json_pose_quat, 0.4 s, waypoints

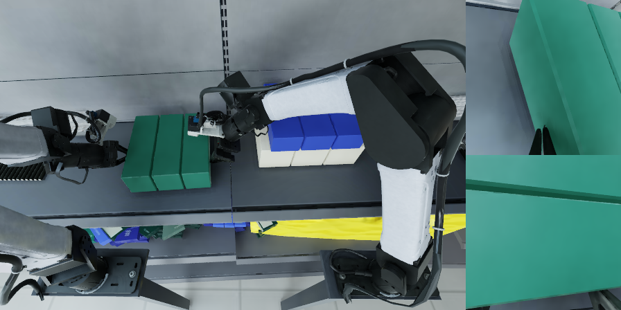R 331 70 55, 13 60 -79, 97 7 22, 91. L 301 306 51, 53 -48 -70, -22 -87 43, 0. Camera -83 2 571, 59 1 -80, 1 -100 -1
{"right": {"position": [0.331, 0.070, 0.055], "rotation": [0.155, -0.621, -0.713, -0.286], "gripper": 0.091}, "left": {"position": [0.301, 0.306, 0.051], "rotation": [0.249, 0.920, -0.039, 0.300], "gripper": 0.000}}

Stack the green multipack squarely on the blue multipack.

{"right": {"position": [0.317, 0.075, 0.089], "rotation": [0.192, -0.588, -0.723, -0.307], "gripper": 0.092}, "left": {"position": [0.308, 0.277, 0.084], "rotation": [0.303, 0.895, -0.069, 0.320]}}
